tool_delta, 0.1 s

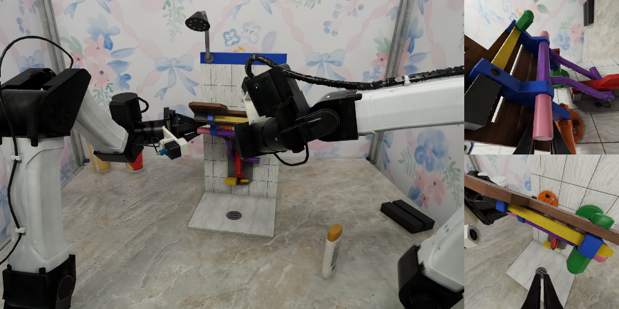R 33 218 582, -32 40 86, 93 -5 37, 3. L -78 231 709, 98 -6 18, 3 98 17, 14. Camera 484, 0 40 92, 100 -1 0

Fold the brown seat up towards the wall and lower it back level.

R529494505494512508499 L500490501502500505498
